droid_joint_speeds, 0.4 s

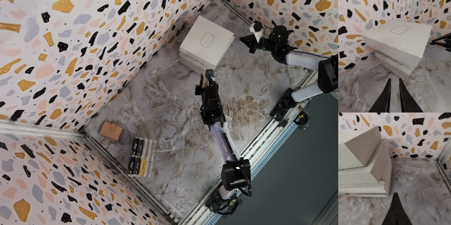R joints -25 91 40 24 -33 -6, 410 -402 130, 91 17 -37, 12 -98 -15, 0. L joints -38 115 86 4 9 5, 440 -86 189, 60 -68 -41, -76 -65 -2, 16. Camera 367 282 1164, 10 -13 -99, -79 -62 0

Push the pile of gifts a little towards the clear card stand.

[-0.06, 0.24, 0.27, -0.22, -0.10, -0.02, 1.00, 0.03, -0.27, -0.25, 0.34, -0.15, -0.06, 0.83]
